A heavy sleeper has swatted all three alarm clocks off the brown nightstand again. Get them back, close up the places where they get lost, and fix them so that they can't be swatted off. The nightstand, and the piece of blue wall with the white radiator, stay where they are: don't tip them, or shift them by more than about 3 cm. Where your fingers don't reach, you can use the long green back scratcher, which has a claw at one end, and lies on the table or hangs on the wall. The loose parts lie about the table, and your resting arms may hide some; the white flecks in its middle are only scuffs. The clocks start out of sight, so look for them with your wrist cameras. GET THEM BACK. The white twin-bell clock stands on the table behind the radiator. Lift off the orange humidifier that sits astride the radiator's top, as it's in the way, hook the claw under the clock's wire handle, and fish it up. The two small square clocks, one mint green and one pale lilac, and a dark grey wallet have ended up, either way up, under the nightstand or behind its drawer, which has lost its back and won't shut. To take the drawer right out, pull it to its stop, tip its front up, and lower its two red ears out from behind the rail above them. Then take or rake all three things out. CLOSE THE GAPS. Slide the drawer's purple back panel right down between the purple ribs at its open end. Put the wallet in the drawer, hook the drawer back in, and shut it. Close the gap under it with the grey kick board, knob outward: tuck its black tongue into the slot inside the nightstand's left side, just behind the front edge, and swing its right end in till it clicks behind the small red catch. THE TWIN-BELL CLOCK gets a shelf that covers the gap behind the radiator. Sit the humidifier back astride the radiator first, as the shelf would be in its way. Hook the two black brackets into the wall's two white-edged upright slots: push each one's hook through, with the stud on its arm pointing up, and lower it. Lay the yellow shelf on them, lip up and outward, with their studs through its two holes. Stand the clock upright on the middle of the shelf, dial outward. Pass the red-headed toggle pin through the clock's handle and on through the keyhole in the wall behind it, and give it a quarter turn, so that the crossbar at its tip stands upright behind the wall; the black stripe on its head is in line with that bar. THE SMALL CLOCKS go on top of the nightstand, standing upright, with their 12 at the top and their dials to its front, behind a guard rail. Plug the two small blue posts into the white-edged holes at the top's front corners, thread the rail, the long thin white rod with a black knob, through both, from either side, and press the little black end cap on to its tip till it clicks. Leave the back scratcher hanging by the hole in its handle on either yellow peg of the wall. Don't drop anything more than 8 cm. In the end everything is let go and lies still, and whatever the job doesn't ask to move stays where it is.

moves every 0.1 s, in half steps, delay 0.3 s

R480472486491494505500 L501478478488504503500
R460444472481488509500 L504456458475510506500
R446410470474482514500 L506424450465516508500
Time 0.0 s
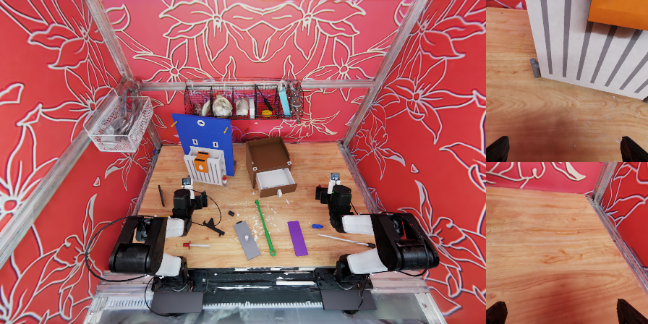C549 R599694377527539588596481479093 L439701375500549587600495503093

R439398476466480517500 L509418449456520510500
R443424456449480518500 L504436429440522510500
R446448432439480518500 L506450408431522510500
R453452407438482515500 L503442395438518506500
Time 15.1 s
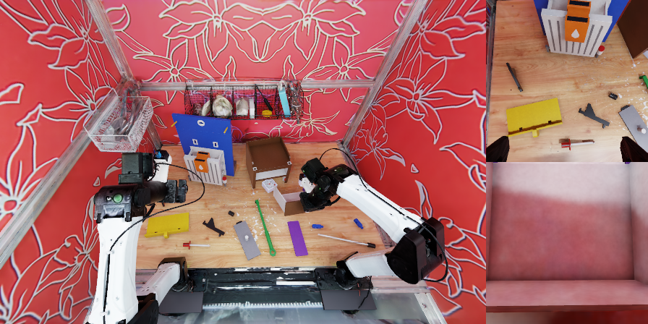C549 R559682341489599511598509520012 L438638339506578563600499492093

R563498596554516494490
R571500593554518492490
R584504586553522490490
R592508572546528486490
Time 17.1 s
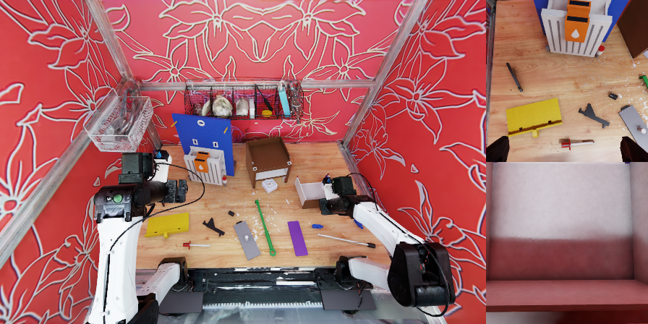C549 R585701353495589545600501508012 L438638339506578563600499492093

R504508524512502499490
R506508520510502498490
R506508520508502497490
R507508519508502497490
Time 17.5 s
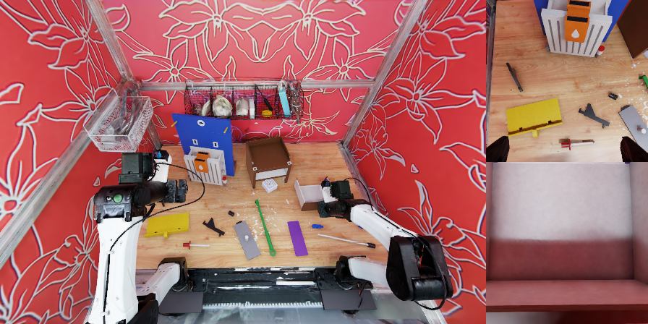C549 R585706354496589546600501508012 L438638339506578563600499492093

R505508518508502497490
R506508516508502497490
R506504516508502497490
R504502515505502498490
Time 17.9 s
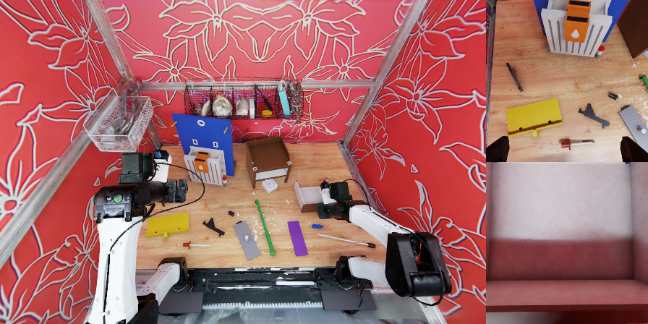C549 R585709353496589545600501508012 L438638339506578563600499492093

R505502513
R505500513
R506500511
R506500511
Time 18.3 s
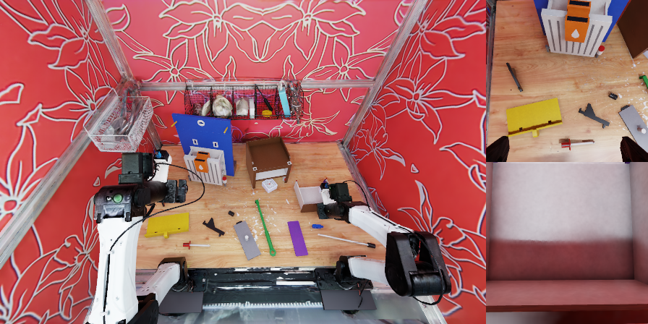C549 R585709354496589546600500507012 L438638339506578563600499492093

R504500511
R503500508
R502498505
R503498504
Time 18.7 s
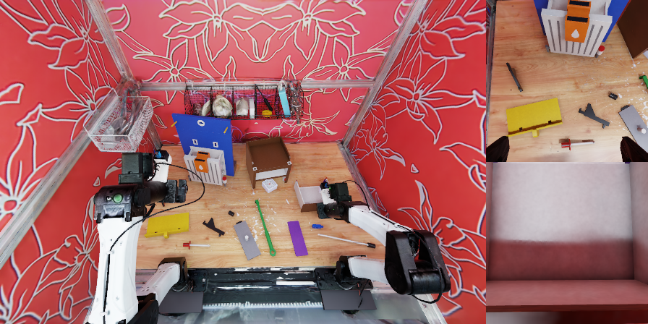C549 R585710354497589546600500507012 L438638339506578563600499492093

R501498503
R501498503
hold
hold
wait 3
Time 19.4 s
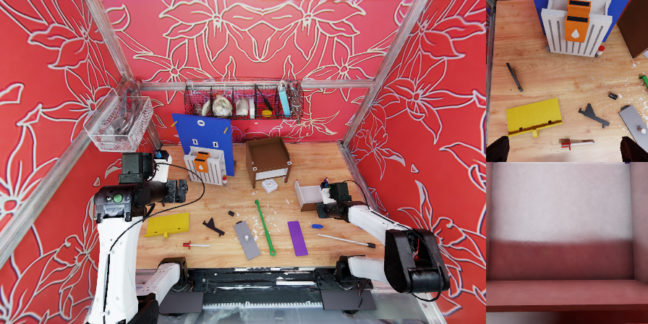C549 R586710355497588547600500507012 L438638339506578563600499492093

R500500500500500500515
R498500499500500500515
R498500499500500500513
R500502496
R500502496
